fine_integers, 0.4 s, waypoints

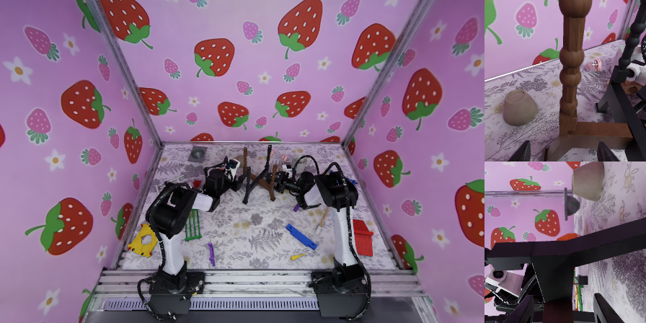R 442 -75 72, 39 92 -2, -2 -1 -100, 50. L 443 71 115, 76 -60 -26, -62 -79 0, 55. Camera -124 55 882, 64 0 -77, 0 -100 -1
44172,-7540,7230,-15601,3343,-3032,4962,44290,7055,11537,20969,-7184,16091,5489

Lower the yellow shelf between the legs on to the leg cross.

41943,-10233,8193,-15898,3394,-2944,5044,41572,11893,14374,21650,-7248,16225,5570
